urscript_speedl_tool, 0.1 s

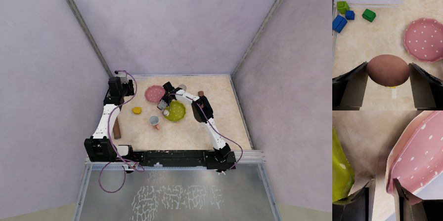R -37 944 652, -46 85 25, -74 -52 42, 25. L -277 696 566, 1 45 89, 100 0 -1, 58. Camera 965, -3 87 49, 100 3 0

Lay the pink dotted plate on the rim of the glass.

speedl(in_tool([0.000, 0.000, 0.000, 0.00, 0.00, 0.00]), a=5) # right
rq_move(193) # right
speedl(in_tool([0.000, 0.000, 0.000, 0.00, 0.00, 0.00]), a=5) # left
rq_move(104) # left
